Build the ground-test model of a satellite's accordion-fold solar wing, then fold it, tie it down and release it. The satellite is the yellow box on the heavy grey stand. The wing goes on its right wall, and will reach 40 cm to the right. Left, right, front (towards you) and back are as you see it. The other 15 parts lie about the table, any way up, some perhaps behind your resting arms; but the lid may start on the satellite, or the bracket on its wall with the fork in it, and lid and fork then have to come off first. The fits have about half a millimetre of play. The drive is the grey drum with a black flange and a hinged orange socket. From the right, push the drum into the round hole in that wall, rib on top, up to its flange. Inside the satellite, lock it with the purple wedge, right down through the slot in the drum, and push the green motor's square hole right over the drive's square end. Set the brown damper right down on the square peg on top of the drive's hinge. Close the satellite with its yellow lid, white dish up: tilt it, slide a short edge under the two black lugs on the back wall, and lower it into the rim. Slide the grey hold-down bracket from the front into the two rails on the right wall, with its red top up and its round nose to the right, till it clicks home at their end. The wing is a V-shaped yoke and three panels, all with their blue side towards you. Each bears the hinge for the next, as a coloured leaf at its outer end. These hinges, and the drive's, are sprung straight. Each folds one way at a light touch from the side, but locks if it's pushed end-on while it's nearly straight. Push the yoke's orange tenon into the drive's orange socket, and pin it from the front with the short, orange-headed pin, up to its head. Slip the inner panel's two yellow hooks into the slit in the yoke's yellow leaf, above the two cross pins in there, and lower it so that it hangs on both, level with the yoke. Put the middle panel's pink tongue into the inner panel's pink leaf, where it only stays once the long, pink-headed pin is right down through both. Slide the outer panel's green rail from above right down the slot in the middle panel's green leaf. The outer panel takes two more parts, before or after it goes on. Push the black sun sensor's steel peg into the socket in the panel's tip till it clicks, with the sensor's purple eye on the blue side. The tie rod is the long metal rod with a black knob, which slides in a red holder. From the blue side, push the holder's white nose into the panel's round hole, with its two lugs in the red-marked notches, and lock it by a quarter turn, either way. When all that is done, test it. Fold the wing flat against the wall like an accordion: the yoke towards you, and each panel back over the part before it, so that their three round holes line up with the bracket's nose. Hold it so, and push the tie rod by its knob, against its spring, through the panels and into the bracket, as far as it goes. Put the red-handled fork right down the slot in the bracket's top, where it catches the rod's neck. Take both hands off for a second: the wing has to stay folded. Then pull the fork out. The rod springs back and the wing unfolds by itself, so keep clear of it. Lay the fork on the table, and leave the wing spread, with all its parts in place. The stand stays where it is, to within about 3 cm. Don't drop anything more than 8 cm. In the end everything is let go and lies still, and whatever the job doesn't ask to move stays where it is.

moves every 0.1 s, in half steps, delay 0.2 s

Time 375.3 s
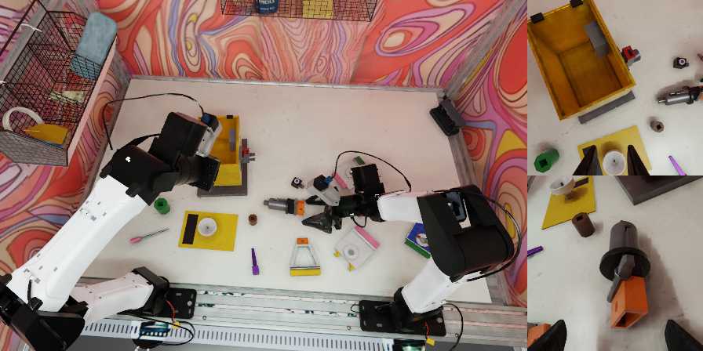C562 R529707332413548508523525594074 L471658341524582552591499460024

R484476532527504510500
R482484523519504506500
R481496514514502505500
R487502512508502501500
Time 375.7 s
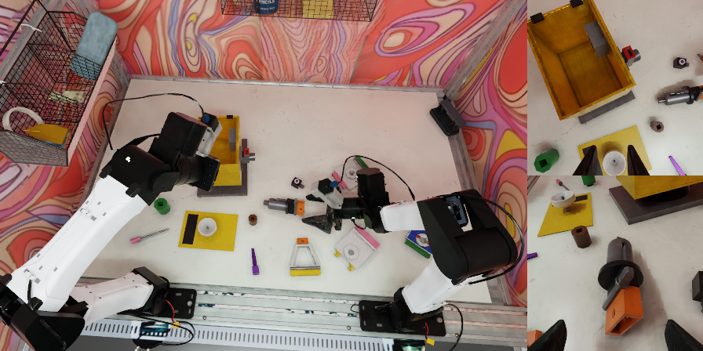C562 R529704334410541516523513596074 L471658341524582552591499460024

R493506515506504501500
R499506516504506499500
R499506513504506499500
R501508512503506498500
